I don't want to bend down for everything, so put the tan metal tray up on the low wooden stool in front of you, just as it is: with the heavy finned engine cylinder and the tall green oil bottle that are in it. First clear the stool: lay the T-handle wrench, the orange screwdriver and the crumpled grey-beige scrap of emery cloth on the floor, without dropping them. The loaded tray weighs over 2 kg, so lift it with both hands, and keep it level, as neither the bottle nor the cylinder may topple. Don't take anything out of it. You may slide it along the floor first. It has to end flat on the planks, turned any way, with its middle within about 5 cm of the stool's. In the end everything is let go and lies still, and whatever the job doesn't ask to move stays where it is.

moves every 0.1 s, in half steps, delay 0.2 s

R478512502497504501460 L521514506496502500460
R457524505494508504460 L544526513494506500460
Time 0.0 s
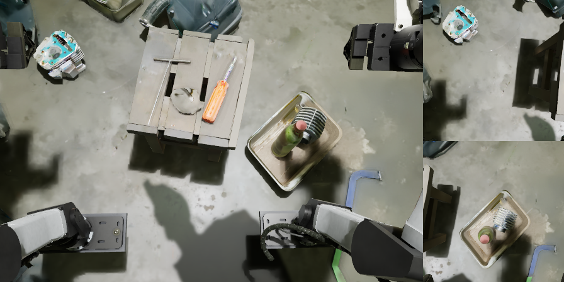C574 R576620325501587549600500498084 L424621323501587550600500498084

R438534506492512505478 L563540520489508500460
R435534507492518505500 L565544525487506499474
R439534509493522506500 L562544528489502502484
R441536509493526506500 L562546528489500502500
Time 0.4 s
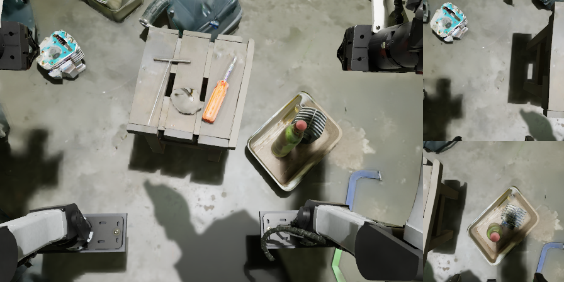C574 R565626326499590544600503498052 L435627326505590544599500489030

R443538510492526505500 L563544526489500500500
R441540514490526505500 L562544528489500500500
R441542514490526505500 L562544528491500501500
R442542512490526505500 L563546526489500502500
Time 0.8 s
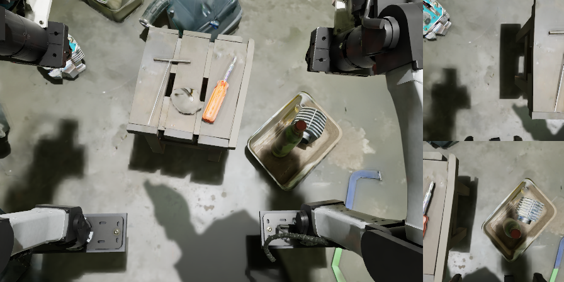C574 R555630327499591541599505491052 L445633329507592538599499485029

R440542511492526505500 L565546527489502502500
R440540511492526503500 L565546527489502502500
R438542510490526503500 L566542528491502501500
R438542510490526503500 L566536528493502502500
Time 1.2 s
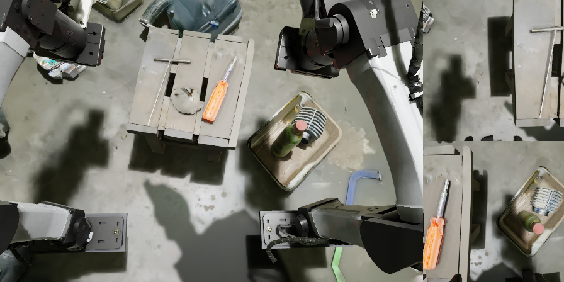C574 R544637329499593536598508483052 L457642332507595530598499480029

R438542510490524503500 L568532530494502500500
R437536512492524503500 L568532530494502500500
R437534514494524504500 L568534528492504499500
R439528515496522505500 L567532526491504501500
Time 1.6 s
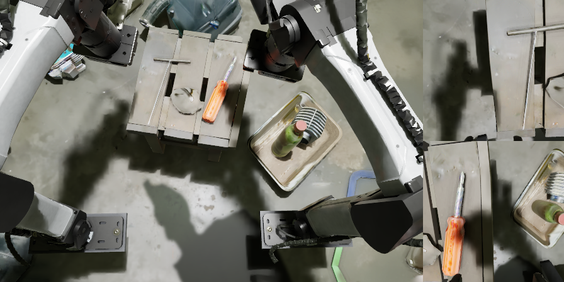C574 R532645330500596529596508475052 L468649336508597524597498476029

R459516512499518504500 L549522519494502500500
R463512512499516504500 L540516513494500498500
R466510510497516501500 L529512507496500499500
R462514509497512501500 L531510508496500499500
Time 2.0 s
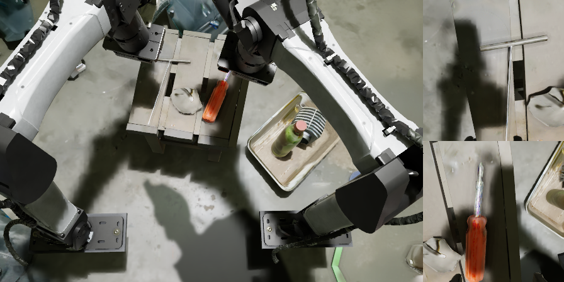C574 R524650331499597526594510467052 L477654340508598520596498473029

R468514505496510500500 L529512507494502500500
R476512501496510500500 L520508503
R480506503497508501500 L511504500
R480506501497506501500 L505502493
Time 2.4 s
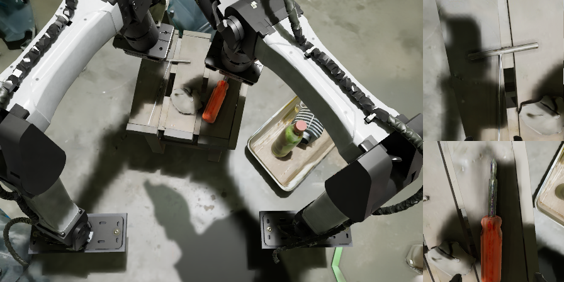C574 R519652332499597524592510462052 L481656342508598519596497471029

R481508499496506500500 L503500493
R480508501496504500500 L503500493
R480508501 L503500493
R485506499496504499500 L503502493
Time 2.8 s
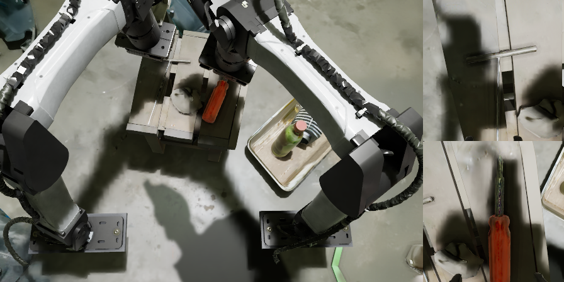C574 R516654333499597523591511460052 L481656342509598519596497471029

R490502498 L502504494
R494500498 L500504496
R497500497
R498500495
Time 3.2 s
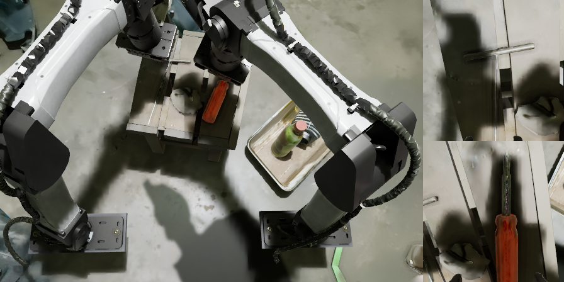C574 R514654333498597523590511459052 L481656341508598517596497472029

R499500497
R500500496
R502502494
R504502495
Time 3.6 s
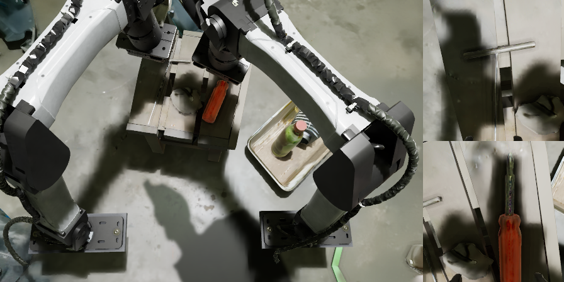C574 R513654334498597523590512458052 L481656341508598517596497472029

R503500497
hold
hold
hold
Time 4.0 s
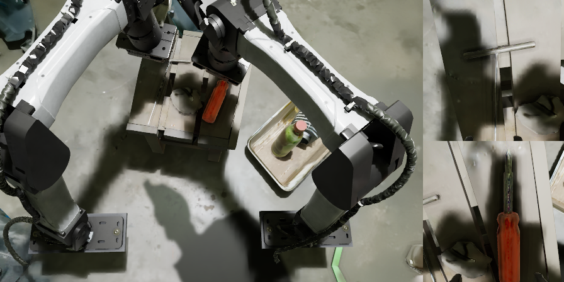C574 R514654333499598522590510458052 L481656341508598517596497472029

hold
R503526497494498504500 L504526501492502503500
R507550494487498506500 L506554500483504506500
R507576488479498509500 L508580501473506509500
R506580490476496512500 L508588497469508509500
R500558496482496512500 L504558495479508505500
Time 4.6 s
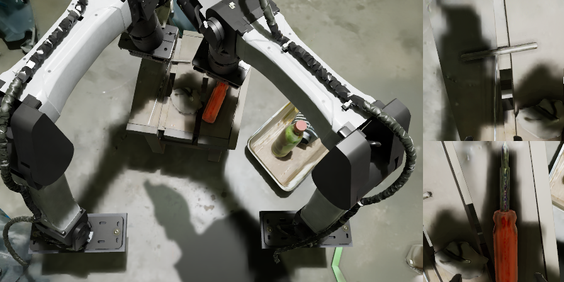C574 R515661331499599515590508457052 L482664342506599509596497472029

R496552499489496511500 L500546494486508503500
R494546498495496509500 L500536494491506501500
R497548497497496507500 L500544494490506503500
R498534499497496507500 L498544493490504503500
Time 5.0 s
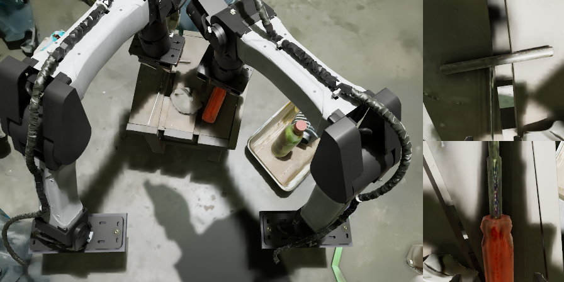C574 R515669330496599509590508457052 L483671342504600502595497470029

R499530502500496506500 L498544495492504503500
R500526504500498506500 L498538495496504500500
R502528501 L497536497
R502524501 L497534497
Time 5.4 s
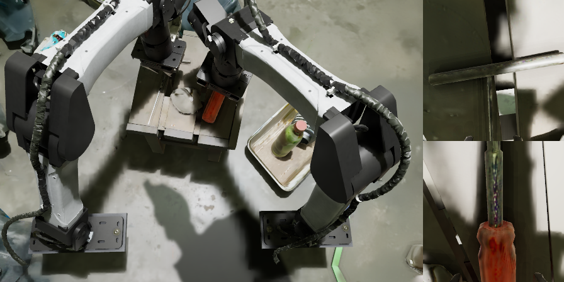C574 R515673330494599509590509457052 L483676341503600499595497470029

R502526501 L499530497
R503526499 L499530497
R505530498 L498530495
R505526498 L496528494
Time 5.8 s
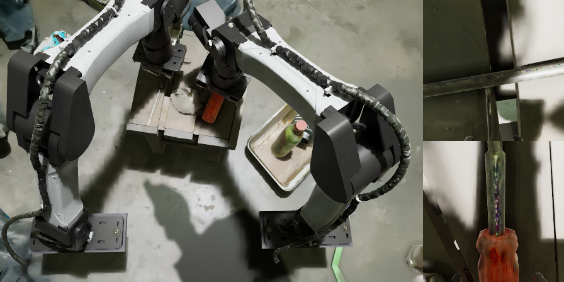C574 R514675330494599509590510457052 L483679342504600500595496469029

R503520499497498501494 L495524496495504502494
R503516499497498501494 L495520496495504502494
R504512500497498501488 L496516494496504500488
R505510498497498501488 L498512495497502501488
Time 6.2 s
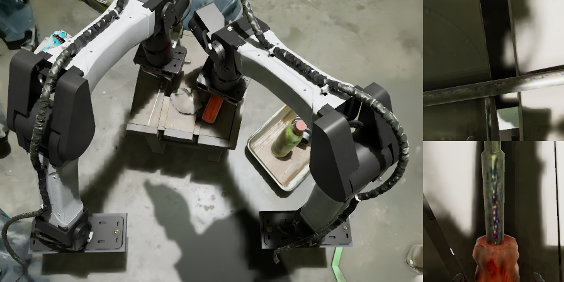C574 R514677330494599509590509457047 L483681341504600499595496469023

R505510498497498501488 L498512495497502501490
R505510498497498501488 L496512494497502501492
R505510498497498501488 L496510494497502501494
R503510497497498501488 L497510492
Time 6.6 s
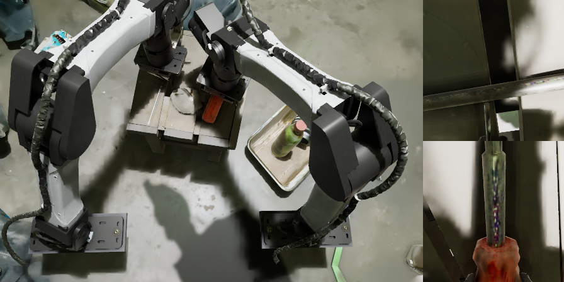C574 R514677330494599509590510458031 L483681342504600500595496469005

R503510497497500501494 L498510493
R503508497497500501494 L498510493
R503508497498500499494 L498510493
R503508497498500499504 L498510493
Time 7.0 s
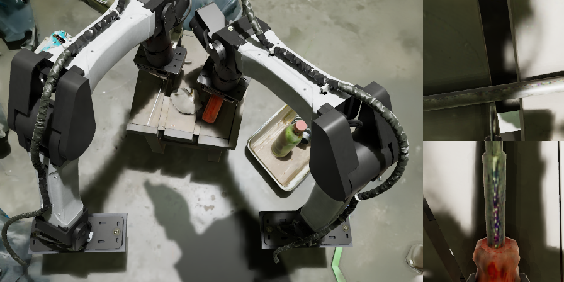C574 R514677330493599509590510458030 L483681342504600500595497468002

R503510497 L498510493
R503508497 L498510493
R503508497 L498510493
R503508497 L498510493
R503508497 L498510493
R503508497 L498510493
R503508497 L498510493
R503508497 L498510493
R503508497 L498510493
R503508497 L498510493
R503508497 L498510493
R503508497 L498510493
R508478501505502498500 L495480496503500499500
R511448504511502494500 L493450497510500497500
R529430520514502491500 L474434507512498496500
R543414538517502489500 L456416520517494496500
R556414556517500494500 L436418533516492498500
R568426563516498493500 L426426542515490499500
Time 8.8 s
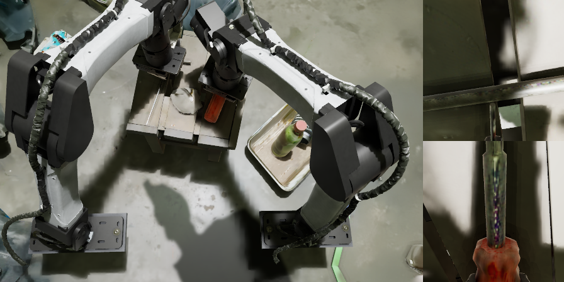C574 R518673334496599511590508458030 L480677343505600502595496469002

R571446560510496491500 L424442546513492499500
R570460557507494492500 L423452543513494501500
R565472559505492491500 L423460543512494502500
R565480559504492491500 L423464545512494502500
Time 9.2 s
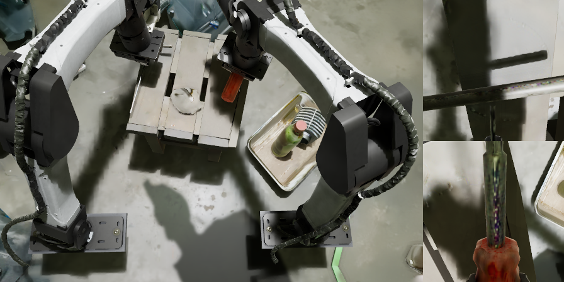C574 R528667342498599515590509457030 L469673348505600505597496475002

R564478561505492491500 L424474546512494502500
R564474563507492492500 L422488547509494504500
R564474563507492492500 L429510546507494505500
R564474563505492491500 L433524545507494505500
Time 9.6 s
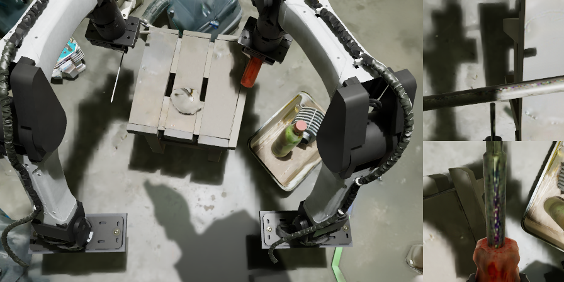C574 R539668352500599514590506457030 L457671354505599509598497479002

R564478563505492491500 L446540539505496504500
R565480559505492491500 L456552537502500505500
R564490557505492491500 L470566527498500506500
R562500556504492491500 L481576521496502505500
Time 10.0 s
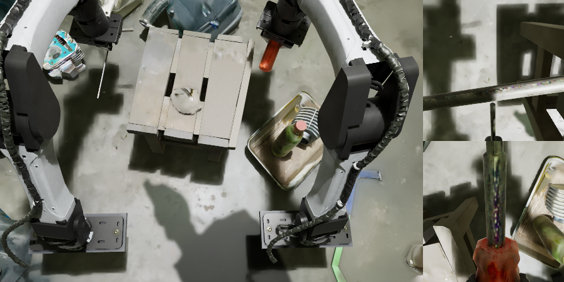C574 R550668362502599515591504459030 L448678359504600507598497483002

R552520550503492493500 L488578515
R543534544500494496500 L490574515500500504500
R528548532498494499500 L489572517500500504500
R518554532501496503500 L490574520500498504500
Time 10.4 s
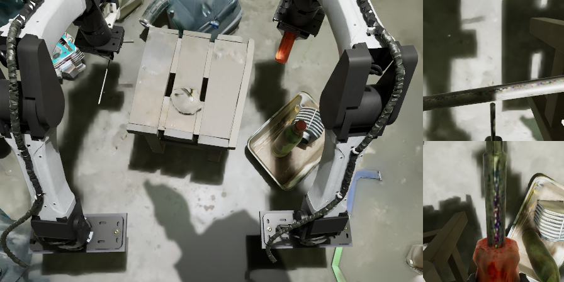C574 R560676368505599511592500460030 L447694359503600501598497481002

R504558527502496505500 L489576517500498504500
R497564520502498505500 L491578513499498504500
R492572514502498507500 L490576515
R492574514502498507500 L490576515502498505500
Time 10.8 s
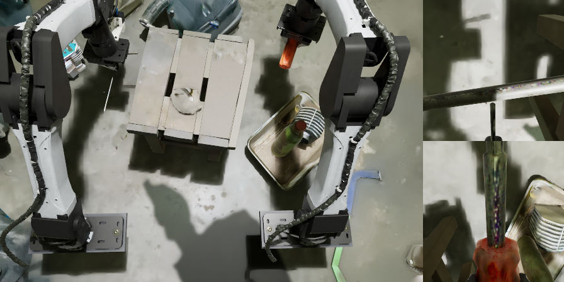C574 R563686370504600508592500461030 L447706359503600498598497481002

R494572517502498507500 L490576515
R494572521502500507500 L489578517505498504500
R495572519502500505500 L491578518507498503500
R494574517504500506500 L492578516507498503500
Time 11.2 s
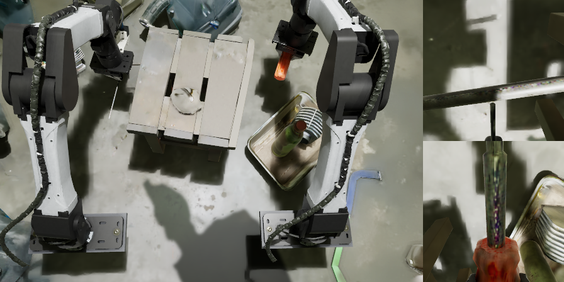C574 R562701370501600504592501462030 L447720359502600496598497481002

R494574515505500504500 L491578518507498503500
R495574518507500505500 L490578520507498503500
R494574521507500503500 L490578520507498503500
R494574521507500503500 L490578520507498503500
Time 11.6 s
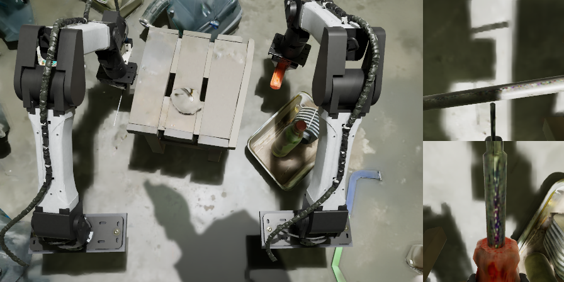C574 R562716369500600502592501462030 L447734358502600496598497481002

R494576521508500501500 L491576522507498503500
R495576519508500501500 L493576525507498503500
R495576519508500501500 L493570529510498502500
R495576519508500501500 L492568531510498502500
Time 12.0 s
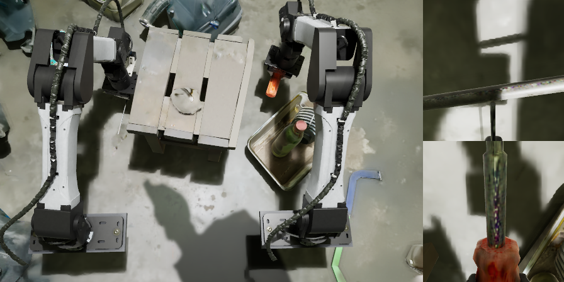C574 R562730369499600503592502462030 L447748356502600494598497481002

R495576519508500501500 L492556531510498502500
R494568521507500503500 L492544531509498504500
R495544524507500503500 L492524527509498504500
R495530530508500501500 L492506527507498503500
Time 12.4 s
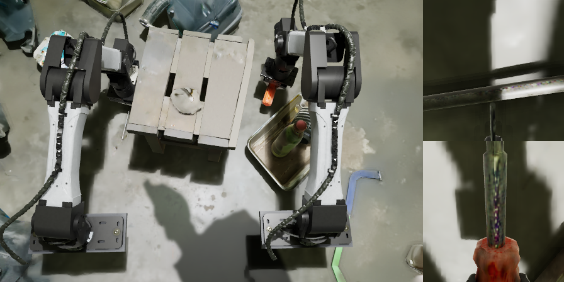C574 R562747367499600501592501462030 L447761357502600495598497481002

R495520536510500502500 L493498525507498503500
R496518539511500500500 L492498521506498502500
R495518530508500501500 L492498516
R495512524506500500500 L492498514
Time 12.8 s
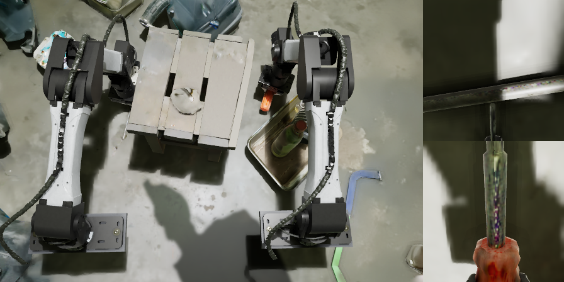C574 R562752368499600503592502462030 L447761358502600497598497481002

R495506524506500502500 L491498512
R494504526506500500500 L493498508
R494504526508500501500 L496498505
R495506524506500500500
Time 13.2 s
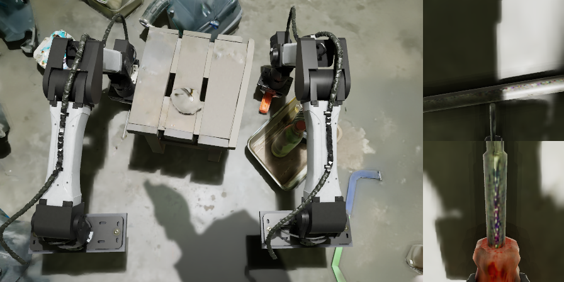C574 R562756368499600503592502462030 L446761360502600499598498482002

R494508521
R494506521
R494498521
R495496519
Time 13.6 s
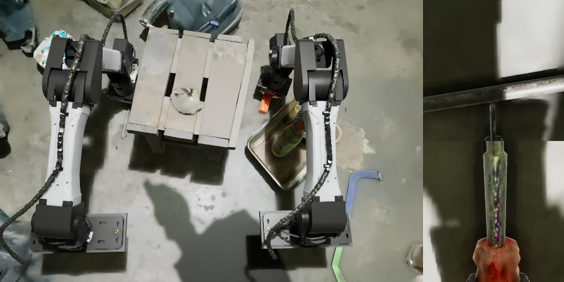C574 R562758369499600504592502462030 L446761360501600499598499482002

R494496517
R494496517
R494496515
R495496513
